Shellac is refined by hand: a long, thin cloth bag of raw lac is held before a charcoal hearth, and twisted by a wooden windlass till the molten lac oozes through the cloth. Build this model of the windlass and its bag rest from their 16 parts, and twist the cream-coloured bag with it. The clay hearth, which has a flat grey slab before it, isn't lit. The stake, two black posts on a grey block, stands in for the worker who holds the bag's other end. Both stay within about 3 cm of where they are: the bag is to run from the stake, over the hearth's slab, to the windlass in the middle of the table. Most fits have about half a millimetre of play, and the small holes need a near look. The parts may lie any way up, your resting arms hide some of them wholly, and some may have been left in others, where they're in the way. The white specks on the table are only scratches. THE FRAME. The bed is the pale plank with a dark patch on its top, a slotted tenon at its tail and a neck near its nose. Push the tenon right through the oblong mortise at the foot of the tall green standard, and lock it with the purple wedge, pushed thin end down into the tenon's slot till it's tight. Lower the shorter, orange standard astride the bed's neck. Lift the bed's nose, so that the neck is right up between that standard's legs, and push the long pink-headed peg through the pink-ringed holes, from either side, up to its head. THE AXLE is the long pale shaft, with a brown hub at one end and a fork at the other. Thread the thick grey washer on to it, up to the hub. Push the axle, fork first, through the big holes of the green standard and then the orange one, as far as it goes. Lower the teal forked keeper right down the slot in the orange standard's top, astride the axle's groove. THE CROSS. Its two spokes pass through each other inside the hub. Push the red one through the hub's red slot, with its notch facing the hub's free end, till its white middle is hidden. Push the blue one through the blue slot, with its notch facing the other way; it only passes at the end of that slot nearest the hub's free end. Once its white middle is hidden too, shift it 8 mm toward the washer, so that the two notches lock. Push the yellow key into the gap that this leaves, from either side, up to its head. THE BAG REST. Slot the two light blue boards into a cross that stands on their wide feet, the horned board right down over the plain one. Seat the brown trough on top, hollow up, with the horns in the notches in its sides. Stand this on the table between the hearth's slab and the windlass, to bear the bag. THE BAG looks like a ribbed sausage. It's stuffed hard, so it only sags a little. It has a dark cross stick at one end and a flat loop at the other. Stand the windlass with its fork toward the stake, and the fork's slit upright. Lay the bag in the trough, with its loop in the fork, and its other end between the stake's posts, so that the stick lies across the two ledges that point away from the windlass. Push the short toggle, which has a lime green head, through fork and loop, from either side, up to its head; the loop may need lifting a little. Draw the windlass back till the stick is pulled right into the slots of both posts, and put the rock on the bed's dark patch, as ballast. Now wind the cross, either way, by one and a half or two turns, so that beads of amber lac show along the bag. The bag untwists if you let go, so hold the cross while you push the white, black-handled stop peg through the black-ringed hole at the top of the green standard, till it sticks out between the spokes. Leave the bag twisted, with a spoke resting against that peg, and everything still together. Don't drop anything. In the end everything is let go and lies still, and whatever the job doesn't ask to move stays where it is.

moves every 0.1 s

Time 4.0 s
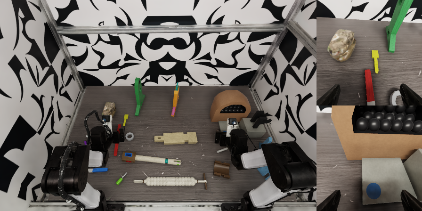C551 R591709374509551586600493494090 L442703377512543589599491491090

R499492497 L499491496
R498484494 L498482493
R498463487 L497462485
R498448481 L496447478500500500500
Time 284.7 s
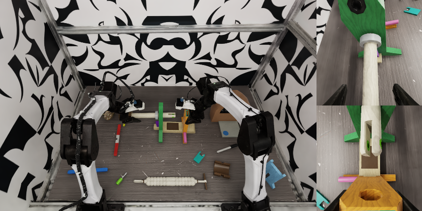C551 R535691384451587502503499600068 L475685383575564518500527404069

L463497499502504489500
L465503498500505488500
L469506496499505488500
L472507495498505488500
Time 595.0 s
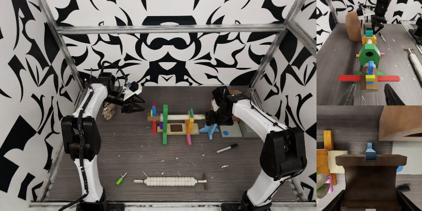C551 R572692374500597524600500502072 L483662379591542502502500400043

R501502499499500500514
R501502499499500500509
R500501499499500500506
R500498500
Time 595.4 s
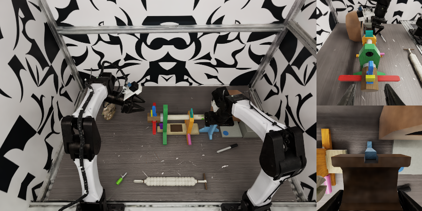C551 R572693374500597523600499502080 L483662379591542502502500400043

R500497501
R500496501
R499497500
R499487498
R500478496
R500465492
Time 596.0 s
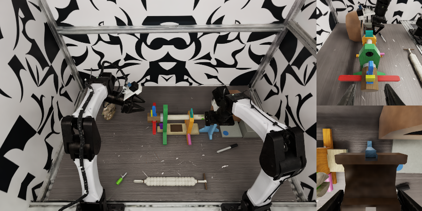C551 R572691374500597523600500502080 L483662379591542502502500400043

R500455488
R501463488
R501473489
R501485491
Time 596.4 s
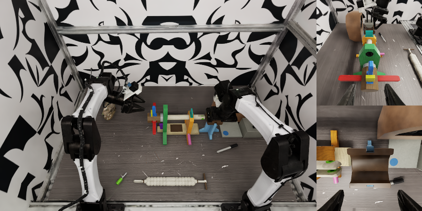C551 R572683372500597523600500502080 L483662379591542502502500400043

R500491493
R500491496
R499490498
R499490499
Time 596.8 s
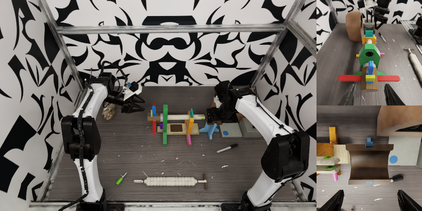C551 R572683371500598521600499502080 L483662379591542502502500400043

R499491500
R500494500
R500498500
hold
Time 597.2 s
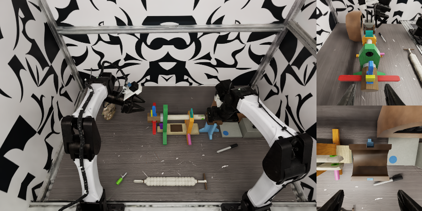C551 R572680371500597523600500502080 L483662379591542502502500400043

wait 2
L497504494499498503500
L495508488497495505500
L490515477495491510500
L486517472495488515500
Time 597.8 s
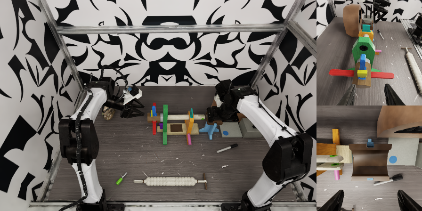C551 R572680371500597523600500502080 L482667373589546502506493400043

L487511480498490513500
L486514482498488515500
L485521480495487516500
L487521482495489514500
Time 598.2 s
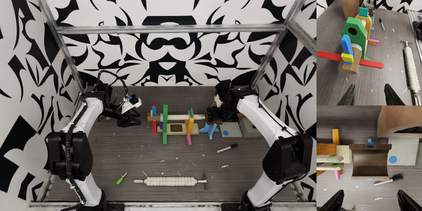C551 R572680371500597523600500502080 L478671364581558508518488402043

L486519481495488515500
L485520480496487516500
L487519481496489514500
L486519479495488515500
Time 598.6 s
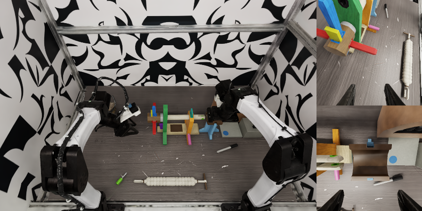C551 R572680371500597523600500502080 L474676356572568512530485406043

L485521478495487517500
L487520480495489514500
L486520478495488515495
L483521477494487517495
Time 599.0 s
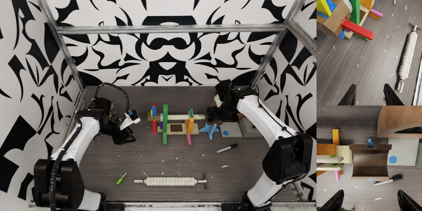C551 R572680371500597524600500502080 L471682347561578514542483411040

L486520480495489515500
L484520478495488516500
L482522475493486517500
L484520478494488514500
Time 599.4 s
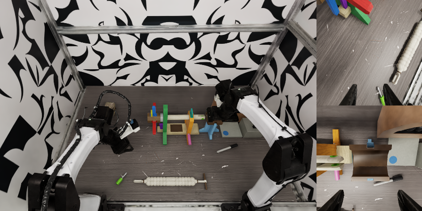C551 R572680371500597524600500502080 L468688339548586514553483417039

L483520476494487515500
L481522473493486517500
L484520476494488515500
L482520474493487516500
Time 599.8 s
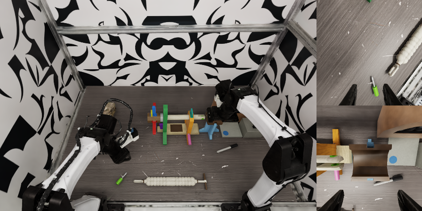C551 R572680371500597524600500502080 L464693331536593512563485424039

L480522473493485517500
L482520476494488515500
L481519475493487516500
L481518477494487516500
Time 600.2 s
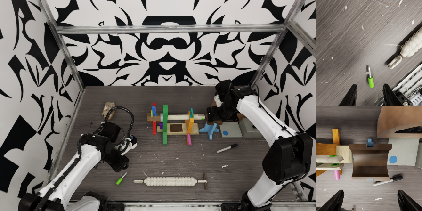C551 R572680371500597523600500502080 L461699323523597508572489432039

L482519476494488515500
L485514483496490512500
L486511486497491511500
L487509488498492510500
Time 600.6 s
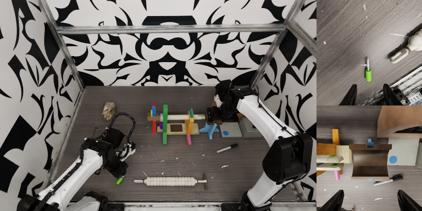C551 R572680371500597523600500502080 L458703317513599504578492438039

L488510487498493510500
L488509488498494509500
L489508490498494508500
L489507491498495508500
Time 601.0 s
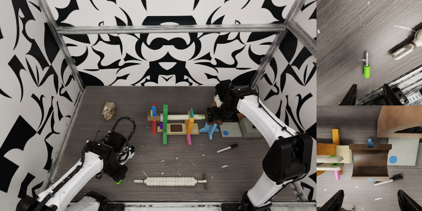C551 R572680371500597523600500502080 L457705314509600502582494443039

L490507491499496508500
L490507491499496507500
L491506492499496507500
L491504495499497506500
